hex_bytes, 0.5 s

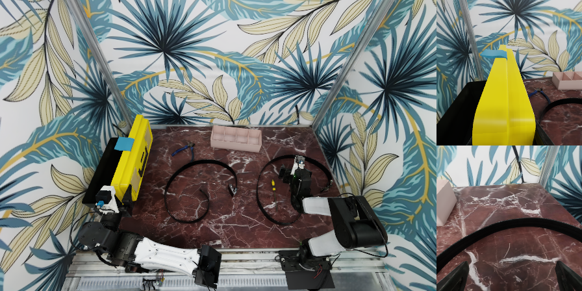R 389 803 489, 23 37 90, 97 -8 -22, 93. L -318 618 289, 2 0 100, 100 9 -2, 46. Camera 891, 2 79 61, 100 -2 0

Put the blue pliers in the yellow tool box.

80080080080080080000080A80380280980580D14E
